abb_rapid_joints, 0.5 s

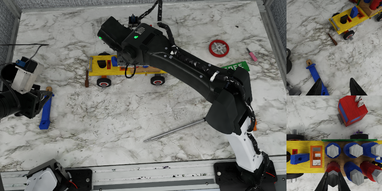R joints 49 128 124 -65 23 47, 383 43 152, 49 -1 -87, -2 -100 -1, 16. L joints 24 57 57 -62 33 46, 239 312 212, 57 -34 -75, -51 -86 0, 43. Camera -24 27 790, 38 -1 -93, -5 -100 -1
T_ROB_R: MoveAbsJ [49.3,128.0,123.7,-65.1,22.7,46.9], vmax, fine, tool0;
T_ROB_R: g_MoveTo 16.1;
T_ROB_L: MoveAbsJ [24.4,56.8,56.7,-62.3,32.6,46.4], vmax, fine, tool0;
T_ROB_L: g_MoveTo 42.6;

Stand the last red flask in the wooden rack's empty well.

T_ROB_R: MoveAbsJ [49.2,128.0,122.2,-63.7,22.6,46.9], vmax, fine, tool0;
T_ROB_R: g_MoveTo 0.0;
